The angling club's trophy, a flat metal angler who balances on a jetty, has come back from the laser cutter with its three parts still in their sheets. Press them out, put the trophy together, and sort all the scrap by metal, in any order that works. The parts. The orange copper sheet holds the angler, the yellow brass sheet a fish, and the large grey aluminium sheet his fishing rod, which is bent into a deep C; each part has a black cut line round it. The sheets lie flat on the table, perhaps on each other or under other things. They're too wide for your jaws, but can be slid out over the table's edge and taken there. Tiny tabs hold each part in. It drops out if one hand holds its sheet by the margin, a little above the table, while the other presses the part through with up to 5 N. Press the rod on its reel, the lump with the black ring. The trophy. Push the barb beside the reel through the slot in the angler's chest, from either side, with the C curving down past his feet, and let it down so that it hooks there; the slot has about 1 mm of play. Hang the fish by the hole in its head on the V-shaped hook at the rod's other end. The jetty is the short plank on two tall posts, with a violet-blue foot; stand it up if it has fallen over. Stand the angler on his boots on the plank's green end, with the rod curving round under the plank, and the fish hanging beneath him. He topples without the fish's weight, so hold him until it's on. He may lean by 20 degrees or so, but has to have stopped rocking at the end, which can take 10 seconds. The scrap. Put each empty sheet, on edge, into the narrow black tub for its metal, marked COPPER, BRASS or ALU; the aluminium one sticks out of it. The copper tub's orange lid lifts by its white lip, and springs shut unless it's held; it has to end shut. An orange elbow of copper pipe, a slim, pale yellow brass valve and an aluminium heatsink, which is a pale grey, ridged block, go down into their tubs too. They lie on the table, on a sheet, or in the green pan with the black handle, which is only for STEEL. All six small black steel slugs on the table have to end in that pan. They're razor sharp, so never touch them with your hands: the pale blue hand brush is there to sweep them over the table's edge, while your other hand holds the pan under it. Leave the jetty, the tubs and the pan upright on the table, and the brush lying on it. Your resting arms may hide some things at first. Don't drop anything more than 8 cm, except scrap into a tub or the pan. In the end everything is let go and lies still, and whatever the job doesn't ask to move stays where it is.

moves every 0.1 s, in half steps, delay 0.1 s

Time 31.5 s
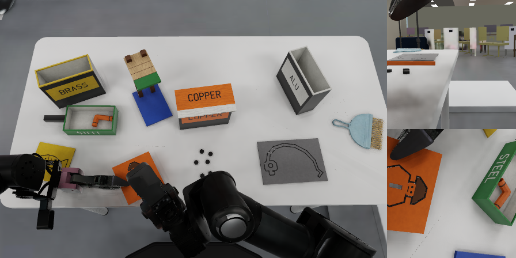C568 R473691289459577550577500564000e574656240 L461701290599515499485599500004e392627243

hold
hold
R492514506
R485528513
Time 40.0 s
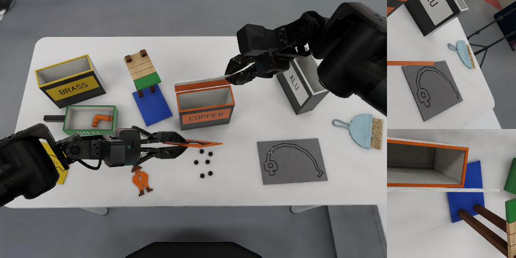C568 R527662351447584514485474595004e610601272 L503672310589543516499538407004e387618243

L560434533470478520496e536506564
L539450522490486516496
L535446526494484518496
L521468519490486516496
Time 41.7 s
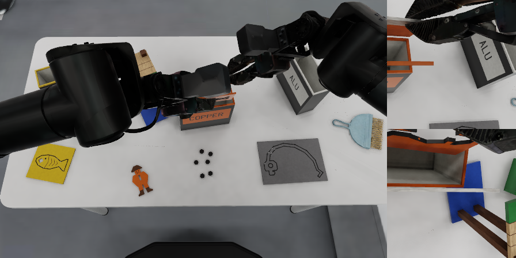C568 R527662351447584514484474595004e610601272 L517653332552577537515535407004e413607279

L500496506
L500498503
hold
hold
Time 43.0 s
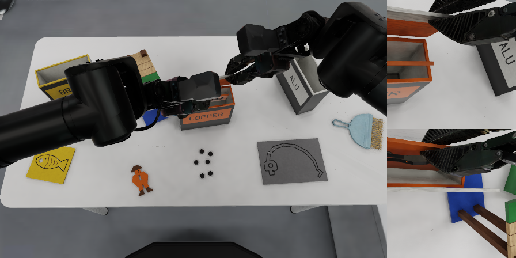C568 R527662351447584514484474595004e610601272 L515670340552576538515536408004e412612276

L500512497500500500514
L500504497500500500512
L500506494498500501505
L499506496
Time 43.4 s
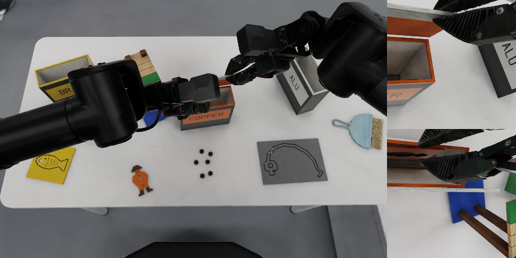C568 R527663351447584514484474595004e610601272 L515672341552576539515537408016e412613275

L498506494
L499506496
L499506496
L497504497
L499504498
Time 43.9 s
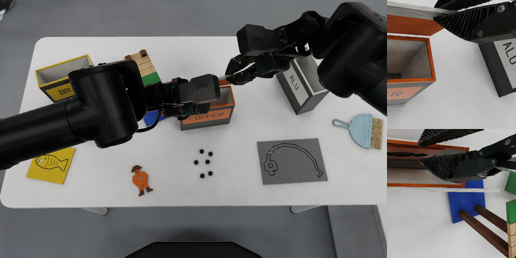C568 R527663351447584514484474595004e610601272 L515672340552576539515536408017e412613275

hold
hold
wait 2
L491482492
L479462484
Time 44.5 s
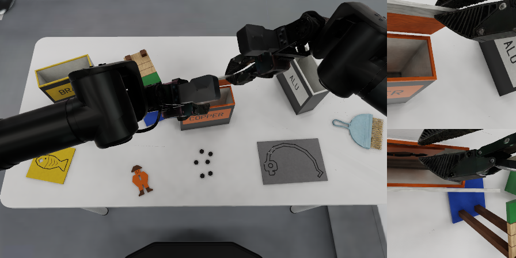C568 R527663351447584514484474595004e610601272 L514672339551577538515536408017e411613275

L454456473495490497520
L437466462488484495520
L415506462479472494515
L402538465474460493506
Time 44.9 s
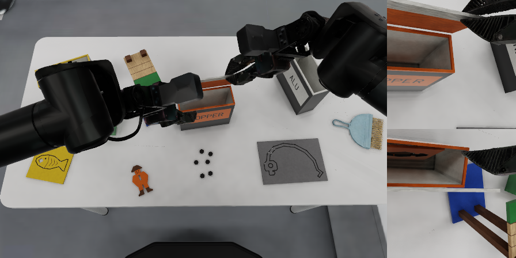C568 R527663351447584514484474595004e610601272 L503667333549579537524528407033e404612270

L394558477471454493500
L391556492474452493500
L386556507476450497500
L384552514476448499500
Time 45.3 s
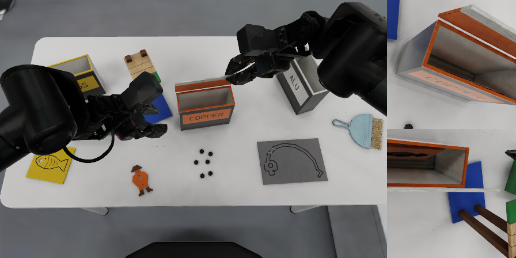C568 R527663351447584514484474595004e610601272 L481679328541584536555509417036e396618259

L382548521477448501500
L380544525480446501500
L377540522480446504500
L376538521480448507500e490486498
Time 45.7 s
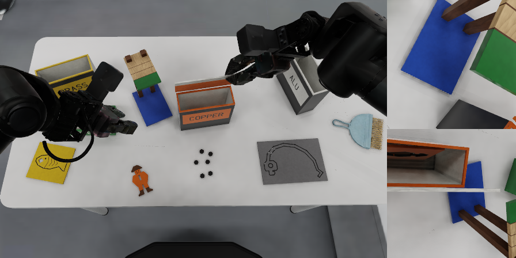C568 R527663351447584514484474595004e610601272 L457689332526590534582498443036e394621253

L380530522481450508500e492478506
L378526519482452513500
L411516515486464509500
L441510511491476505500
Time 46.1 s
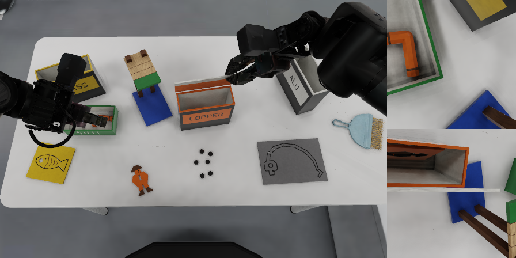C568 R527663351447584514484474595004e610601272 L433695335509596528597499475036e393619254

L471504506497488503500
L491500502
hold
hold
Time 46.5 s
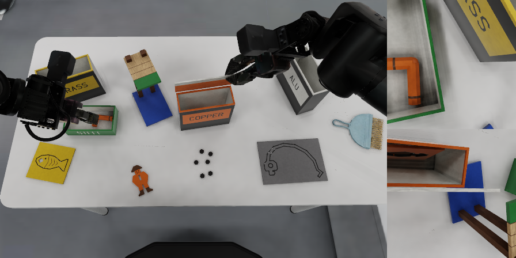C568 R527663351447584514484474595004e610601272 L427696336505597526598500482036e394618255

hold
L500516506
L502534509
L505546506499498498500
L504548505
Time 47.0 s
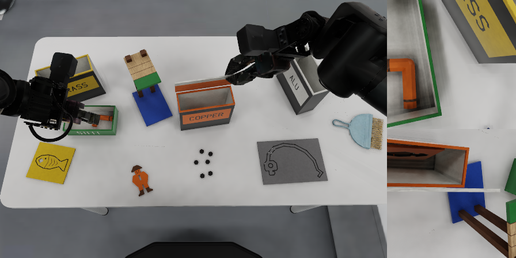C568 R527663351447584514484474595004e610601272 L427700337505596526599500483036e395620256

L501542504
L504536505498498501500
L502530506
L502528506e504496507
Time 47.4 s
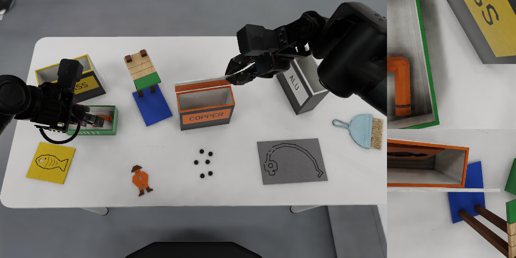C568 R527663351447584514484474595004e610601272 L428708338504597526599500484036e397622256

L500516503500500500469e498492504
L497502503500500500469
L500496503500500500477
L500498503500500500491
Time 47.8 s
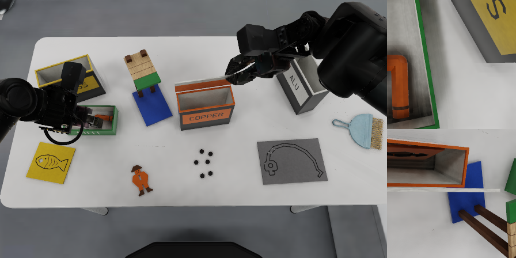C568 R527663351447584514484474595004e610601272 L428711339504597525599500484015e398622257

L500498503500500500491
L501498502500500500491
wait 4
L500478500
L500456500
L501424507
L501408507504500499490
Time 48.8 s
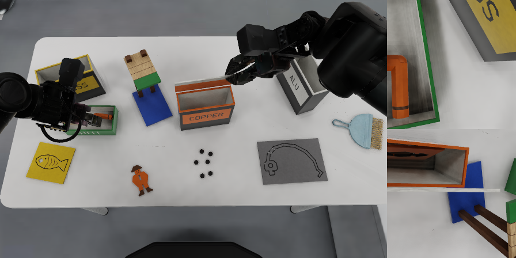C568 R527663351447584514484474595004e610601272 L428705338504597524599500484015e397620257

L542420512521508503490
L577440511536516509490
L617460493543518508490
L617462490547512510490
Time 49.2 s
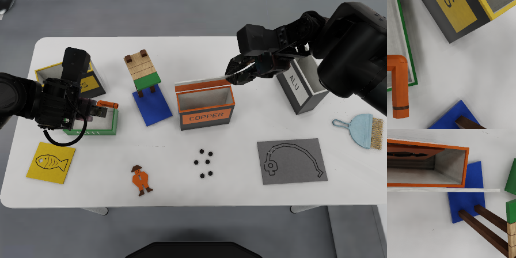C568 R527663351447584514484474595004e610601272 L439690341502591542597508479015e394620253

L624462479549506503490
L624458476551500499490
L621462466549494493490
L625462465547492487490
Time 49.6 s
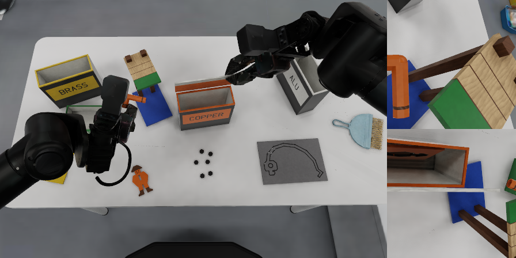C568 R527663351447584514484474595004e610601272 L461680340498567574597520485015e396630245

L622468465543488482490
L623472469540486479490
L614482490536480480490
L607490509531476481490e646582474
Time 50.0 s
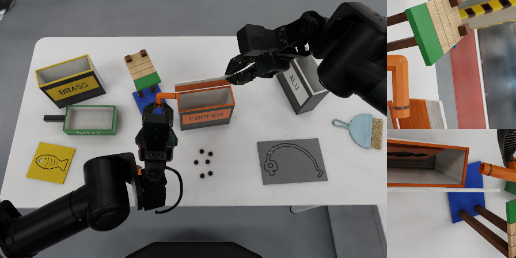C568 R527663351447584514484474595004e610601272 L485670337494538592599510502015e412646240

L575496523520480486490e623558478
L540508526507484489490
L507500523505490496490
L501500507
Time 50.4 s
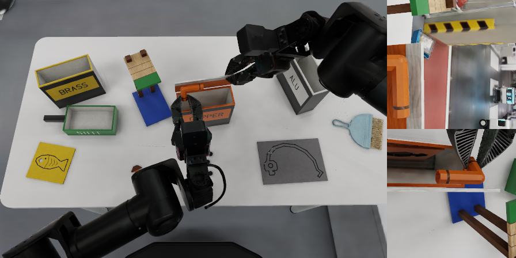C568 R527663351447584514484474595004e610601272 L499668341485527595599500515015e433657238

L497500503
hold
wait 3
L502512506
L503526510
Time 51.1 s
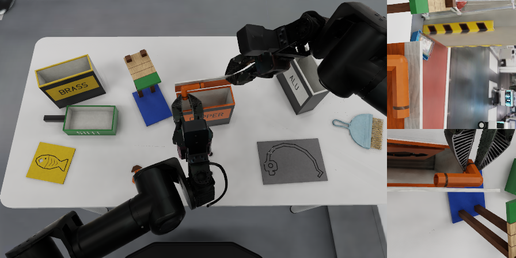C568 R527663351447584514484474595004e610601272 L499669342484526595599500516015e434657238

L505536506
L504538502500498500490e516508481
L503526497500498500523e514508483
L500514494497500500523
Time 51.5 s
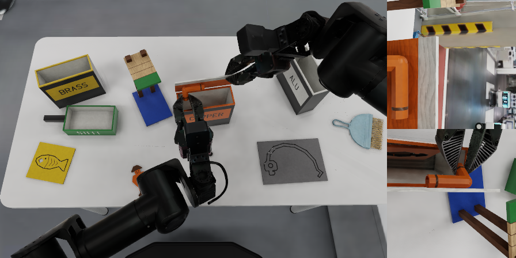C568 R527663351447584514485474595004e610601272 L500674343484525595599500517016e436658237

L499502498500500500519
L502502499500500500508
L502504499
L503504497
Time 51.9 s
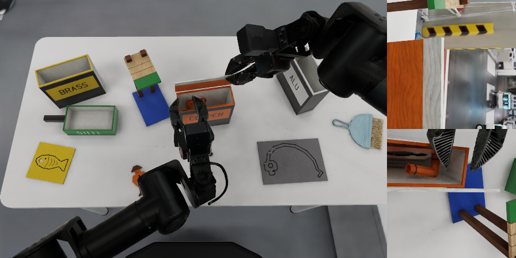C568 R527663351447584514485474595004e610601272 L499675343483525595598500517036e437658236

L502504499
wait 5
L501478489
L502456477
L470464473487504506518
